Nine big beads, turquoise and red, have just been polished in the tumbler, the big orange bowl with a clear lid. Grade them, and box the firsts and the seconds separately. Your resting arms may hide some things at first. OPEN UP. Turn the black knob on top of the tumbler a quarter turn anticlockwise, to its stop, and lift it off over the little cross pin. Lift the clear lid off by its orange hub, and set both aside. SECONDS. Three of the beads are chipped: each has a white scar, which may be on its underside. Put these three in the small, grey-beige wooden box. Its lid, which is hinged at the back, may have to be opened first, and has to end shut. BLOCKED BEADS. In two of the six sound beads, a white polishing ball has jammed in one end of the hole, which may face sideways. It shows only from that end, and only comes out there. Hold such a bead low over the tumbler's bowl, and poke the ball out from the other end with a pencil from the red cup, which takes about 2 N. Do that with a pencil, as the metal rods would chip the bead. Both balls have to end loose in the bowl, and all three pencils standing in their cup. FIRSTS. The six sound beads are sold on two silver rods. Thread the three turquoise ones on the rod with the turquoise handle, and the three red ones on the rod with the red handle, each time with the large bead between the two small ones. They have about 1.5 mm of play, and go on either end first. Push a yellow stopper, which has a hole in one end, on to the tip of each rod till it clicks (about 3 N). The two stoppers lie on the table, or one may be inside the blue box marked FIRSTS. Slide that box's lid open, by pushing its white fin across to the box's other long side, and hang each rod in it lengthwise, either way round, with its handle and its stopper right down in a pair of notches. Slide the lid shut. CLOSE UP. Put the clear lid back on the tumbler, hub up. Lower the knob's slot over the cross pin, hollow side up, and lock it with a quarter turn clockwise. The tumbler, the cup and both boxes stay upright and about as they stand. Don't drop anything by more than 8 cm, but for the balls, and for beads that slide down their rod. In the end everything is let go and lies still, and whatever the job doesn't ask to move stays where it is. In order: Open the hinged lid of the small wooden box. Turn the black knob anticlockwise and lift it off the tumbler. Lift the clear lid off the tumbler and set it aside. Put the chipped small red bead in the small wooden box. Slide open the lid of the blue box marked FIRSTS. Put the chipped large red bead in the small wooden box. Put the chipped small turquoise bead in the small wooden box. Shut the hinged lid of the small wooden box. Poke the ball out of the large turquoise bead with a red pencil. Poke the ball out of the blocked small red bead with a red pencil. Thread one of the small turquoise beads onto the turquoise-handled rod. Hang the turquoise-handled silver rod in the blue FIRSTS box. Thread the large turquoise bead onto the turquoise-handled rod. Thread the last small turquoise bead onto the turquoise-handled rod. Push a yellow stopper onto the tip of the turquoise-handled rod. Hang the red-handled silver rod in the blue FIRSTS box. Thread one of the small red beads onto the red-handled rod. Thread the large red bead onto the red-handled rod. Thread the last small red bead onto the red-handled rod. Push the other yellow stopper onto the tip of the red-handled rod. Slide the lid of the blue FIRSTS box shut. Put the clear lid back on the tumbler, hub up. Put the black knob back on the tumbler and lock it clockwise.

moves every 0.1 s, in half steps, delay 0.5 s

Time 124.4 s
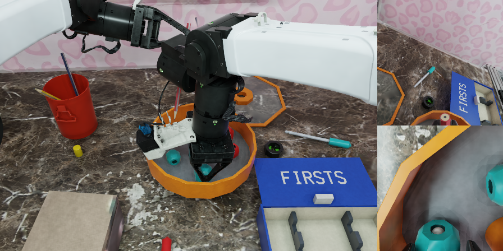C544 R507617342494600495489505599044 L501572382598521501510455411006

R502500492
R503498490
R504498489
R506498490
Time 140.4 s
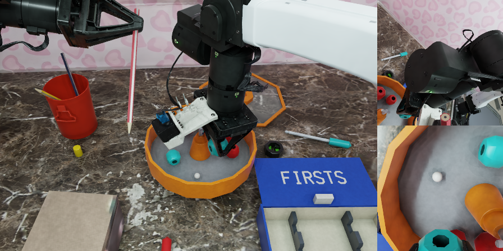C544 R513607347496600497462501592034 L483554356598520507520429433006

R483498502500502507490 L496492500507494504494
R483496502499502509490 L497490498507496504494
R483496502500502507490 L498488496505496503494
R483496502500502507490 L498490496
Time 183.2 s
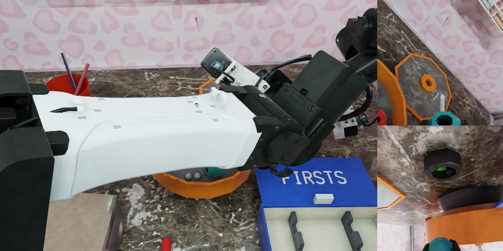C544 R550613372432574500488489401016 L524583362486528595565430530026

L500504500
L500504500
L500504500
L499512525
L497520549497502501490
L495526569
L492536577
L500540567
L510546554
L513544545
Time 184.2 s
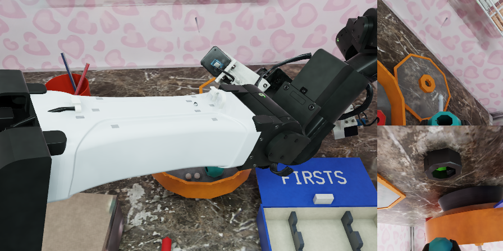C544 R550613372432574500488489401016 L524582362487528595565430530026

L516538540
L514534531
L515536530
L515538525
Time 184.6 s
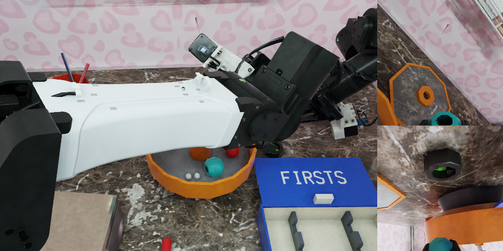C544 R550613372432574500488489401016 L520583372485528595564429531026

L520538521
L520540517
L522540513
L525540512
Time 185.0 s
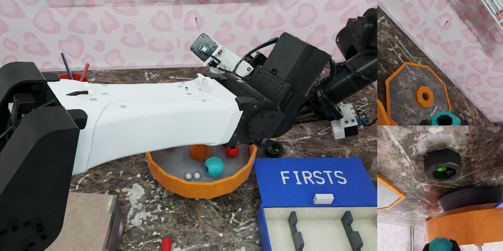C544 R550613372432574500488489401016 L521585376487528595565430530026

L521538512
L515536511
L511534509
L511532509
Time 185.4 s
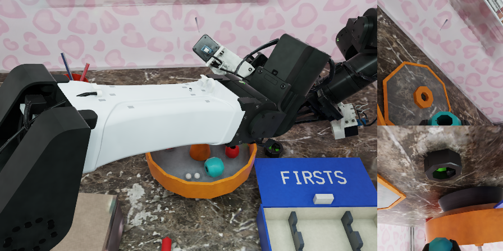C544 R550613372433574500488489401016 L522587377487528595565430530026

L511532509
L511532509
L508530507
L504520505
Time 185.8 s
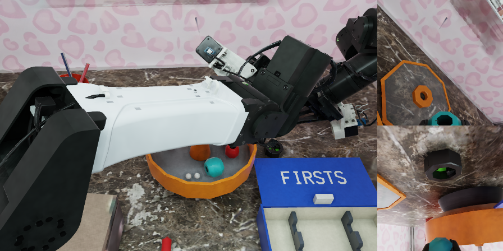C544 R550613372433574500488489401016 L523587378487528595565430530026

L502504504
hold
hold
hold
hold
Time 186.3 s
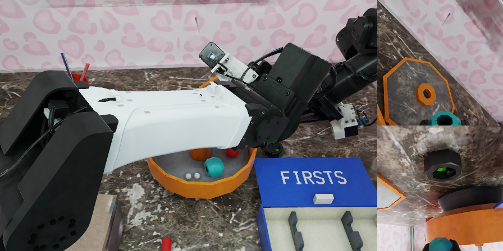C544 R550613372433574500488489401016 L524591379487529595566431530026

hold
L503502499
L504502500500498500490
L507504500
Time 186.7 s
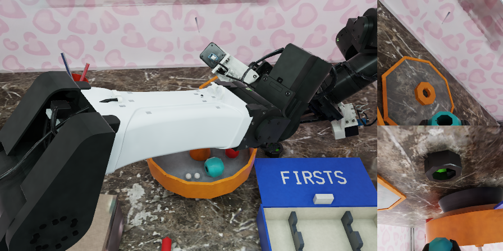C544 R550613372433574500488489401016 L525591379487529595565430530026

L505506499
L505508496
R497498498 L507512492
R497498498 L512514491
R497500498 L515518490
R497500498 L518518490
R495498497 L520522489
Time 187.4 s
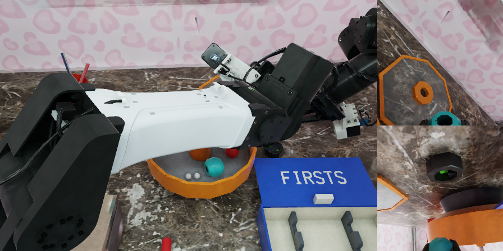C544 R551613372433574501486489402016 L526592380487529595564429530026

R495498497 L519520491
R497500498 L517516491
L509510493
L503504495
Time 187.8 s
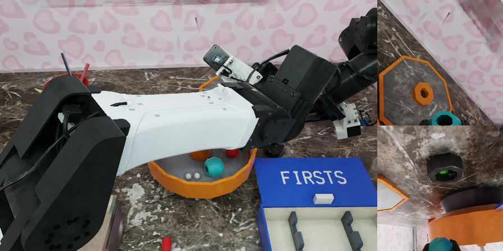C544 R551613372433574501486489402016 L526592380485528595564429531026

L499502497
hold
hold
hold
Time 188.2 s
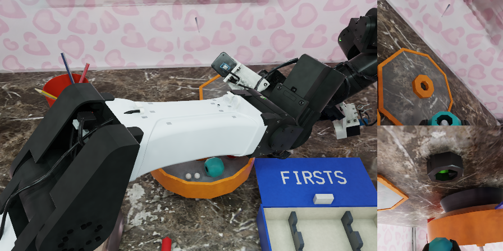C544 R551613372433574501487489401016 L530595379487529595564430530026

hold
hold
hold
hold
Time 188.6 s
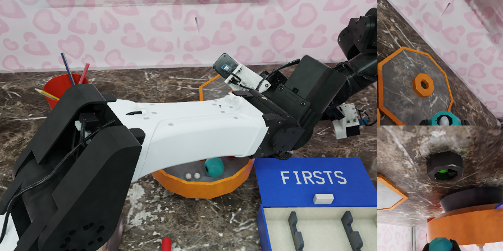C544 R551613372433574501487489401016 L530595378487529595564430530026

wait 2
L496500500500498500514
L494500499500498500513
L497494477500498500510
R502500504 L500488456
R502500504 L507484444498506503507
R504500505 L511476437496512507507
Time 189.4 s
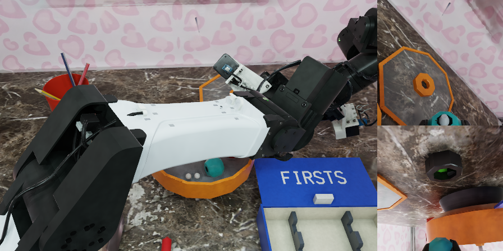C544 R550613372433574501487489401016 L530596378486529595565430531027

R502500504 L503462451495526513500
R502500504 L495448465493538517500
R502500504 L488452470487556527500
R502500504 L490456469484570532500
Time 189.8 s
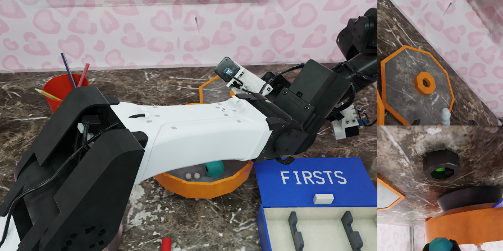C544 R550613372432574500488489401016 L531597376486529595565431531039

R502500504 L484466468479578539500
R502500504 L483474467478580541500
R502500504 L483478462478582541500
R502500504 L481486454477582542500
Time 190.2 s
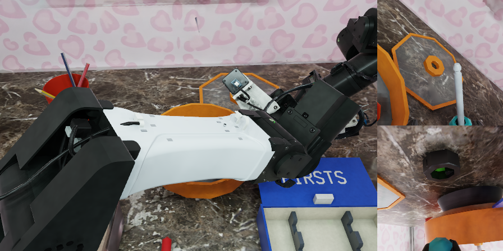C544 R550613372432574500488489401016 L532598366497535594577441525044

R502500504 L476494446475584546500
L472500442475584546500
L467504437475584546500
L461508433473584547500
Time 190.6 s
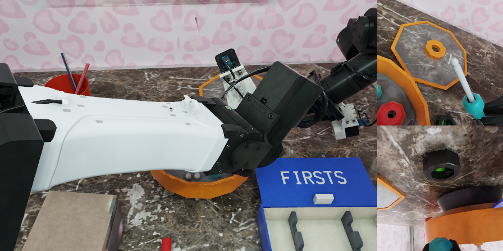C544 R550613372432574500488489401016 L527596363516546587590458506044

L460508430473584547500
L459502432473584542500
L462490434475582539500
L460490435476582537500
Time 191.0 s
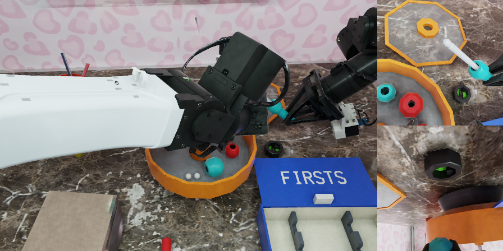C544 R550613372432574500488489401016 L523596358533561572595477477044

L461500440476580537500
L463518444473578538500
L469542454473572538500
L473554459475566534500
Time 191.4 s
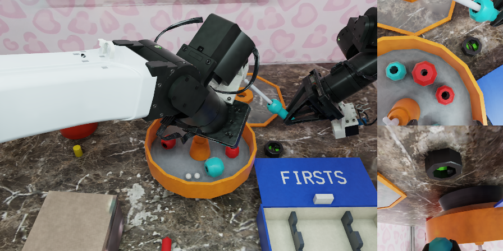C544 R550613372432574500488489401016 L516600352537579548585493447044

L485560470478554526500
L495558481481544521500
L500536488487528511500
L500516488489518503500
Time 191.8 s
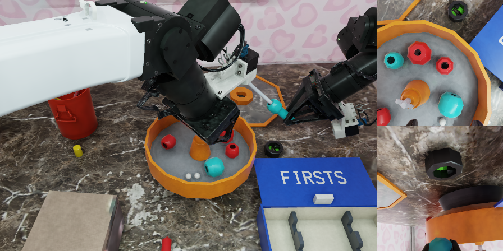C544 R550613372432574500488489401016 L511598348534589529562501422044

L497496485492510498500
L502488489494506494500
L502490489495506493500
L502492489495504493500
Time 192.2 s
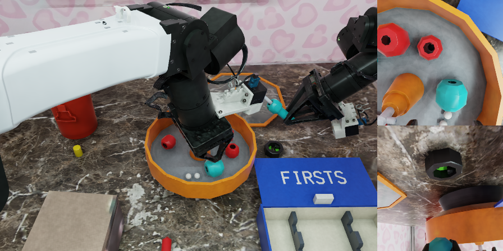C544 R550613372432574500488489401016 L509608346524596513542502409044

L501492491496504495500
L500492493
L500494493
L500494496
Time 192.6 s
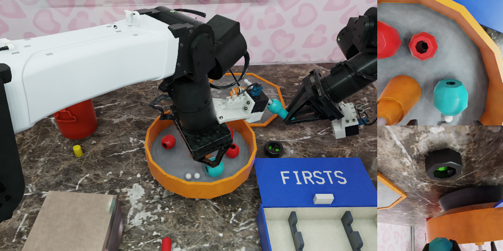C544 R550613372432574500488489401016 L509610346522597510538502407044

L499494497
L498494499
L498494499
L498494499
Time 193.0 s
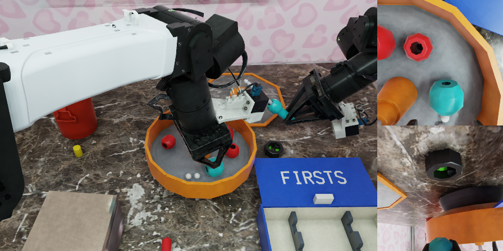C544 R550613372433574500488489401016 L509609345524597508536499407044

L498494499
L498496499
hold
hold
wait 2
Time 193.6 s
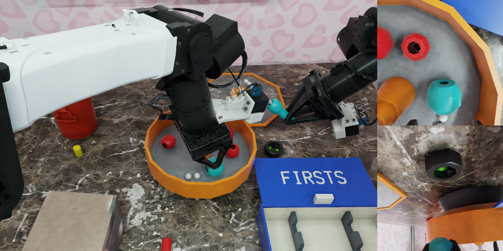C544 R550613372433574500488489401016 L509609345524597507536498407044

hold
L505516503
L512530503
L513530505
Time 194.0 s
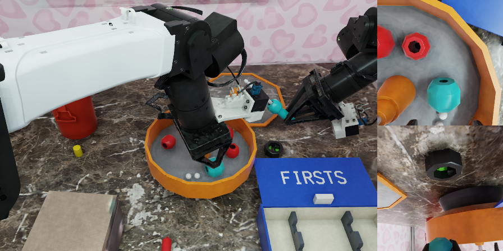C544 R550613372433574500488489401016 L509609344524597508536498407044

L514534508
L516536509
L514544508
L515542506
L515540506
L515542506
L515546506
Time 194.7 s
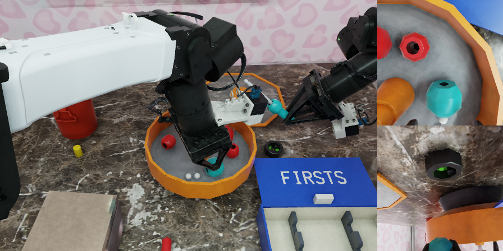C544 R550613372433574500488489401016 L509611345525597508536499407044

L513548505
L513548505
L511544502
L511538502
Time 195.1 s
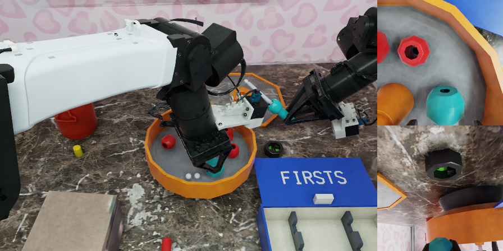C544 R550613372433574500488489401016 L510613345526596509535499407044

L509534501
L508534502
L508534502
L508534502
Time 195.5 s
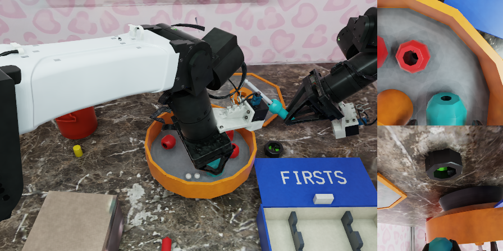C544 R550613372433574500488489401016 L511615346526596509535499406044

L506530501
L503516502
hold
L501496503
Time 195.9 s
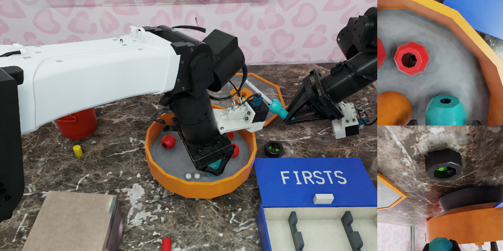C544 R550613372433574500488489401016 L511615346526596509535499406044

L501496503
L499496502
L500496500
hold
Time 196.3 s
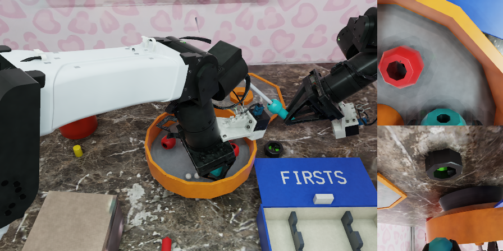C544 R550613372433574500488489401016 L512620345524597507536498407044

L500496500
hold
hold
L500496500
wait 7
L497498498498502499479
L494498494497502501479
L483474490496502502488
L473450487495500504489
L468426488498502503489
L471404494503504502489
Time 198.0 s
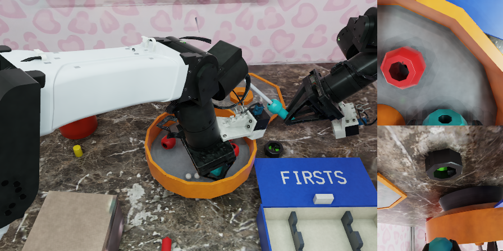C544 R550613372433574500488489401016 L512620346524597508536499407039

L468404507517514507490
L467414513528522516490
L463426520540536530490
L460430528550544541490
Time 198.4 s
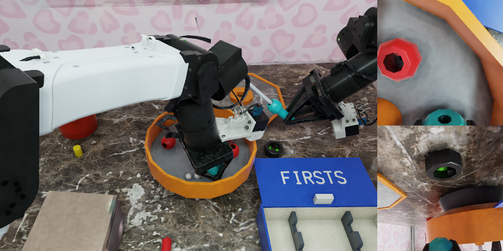C544 R550613372433574500488489401016 L510619344522597505536497407034

L472428539558552543490
L482422550563554544490
L496422570564554545490
L508420586568554542490
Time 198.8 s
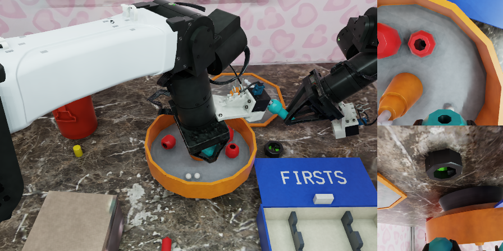C544 R550613372433574500488489401016 L507606346519597512530506405034

L525426600568554542490
L534440608567554544490
L546450620567552544490
L553466631564548545490
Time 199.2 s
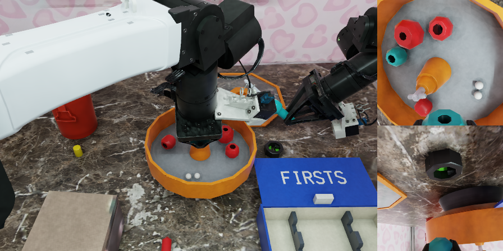C544 R550613372433574500488489401016 L504600350505595532502532405034

L556484626556542542490
L556490618550536537490
L544492591539524525490
L531490569529516517490
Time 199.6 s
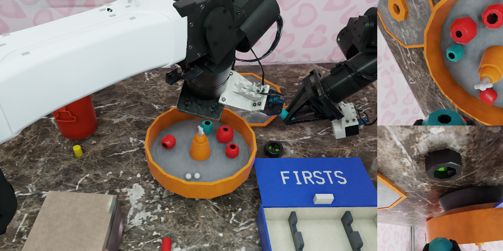C544 R550613372433574500488489401016 L507589362501581559469556423034

L527492537519508507490
L530496513512502503490
L524500507509500501490
L518502508507498500490
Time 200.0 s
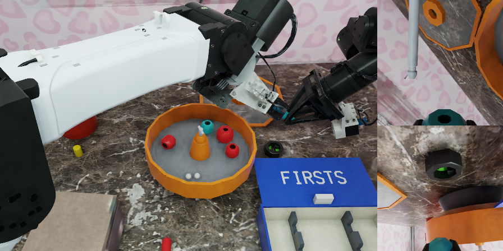C544 R550613372433574500488489401016 L516590377503566575442562447034

L512506507
L507504511
L506504513
L507504511
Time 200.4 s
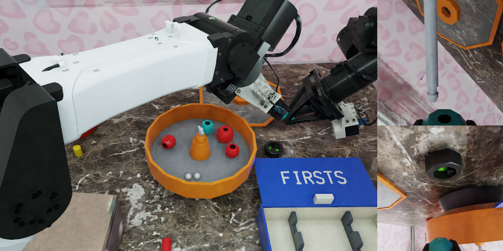C544 R550613372433574500488489401016 L519589382503560580436563455034

L506502510
L505500507
L502496504
L503494502
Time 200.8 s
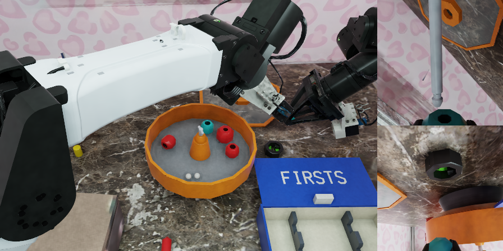C544 R550613372433574500488489401016 L520590381503560580436563456034

hold
hold
hold
L498504499
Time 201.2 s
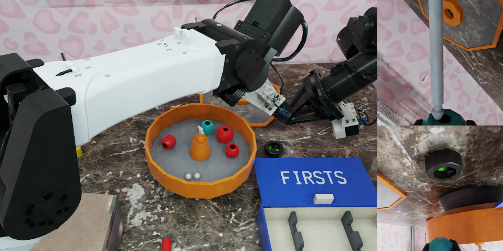C544 R550613372433574500488489401016 L521591383503559581436564456034

L499504497
L499504497
L498504499
L499504497
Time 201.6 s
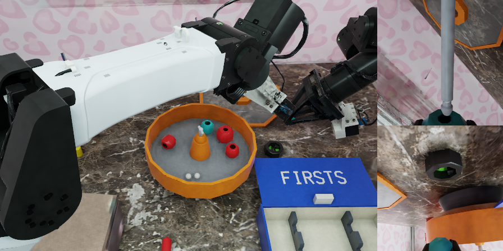C544 R550613372433574500488489401016 L521589383503558582437565457034

L498504499
L498504499
L498504499
L498504499
L498504499
L499504497
L498504499
L504508498498502499490
L511508497
L511506497
L515504495
L516506493
L517506491
L518508490
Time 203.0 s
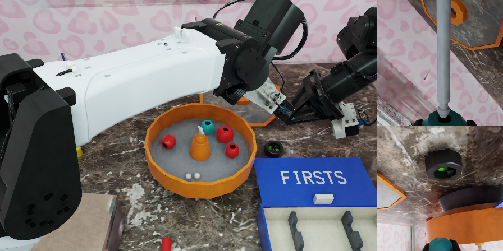C544 R550613372433574500488489401016 L521590383503558581437564457034

L513506494
L508506498
L507506500
L507506500
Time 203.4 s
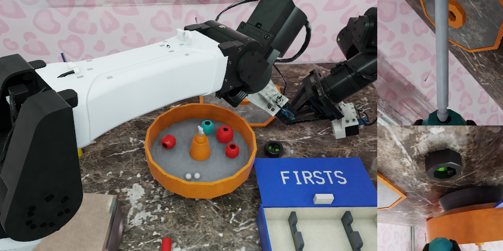C544 R550613372433574500488489401016 L522591382504558581436564457034

L504504500
L504504500
L504502500
hold
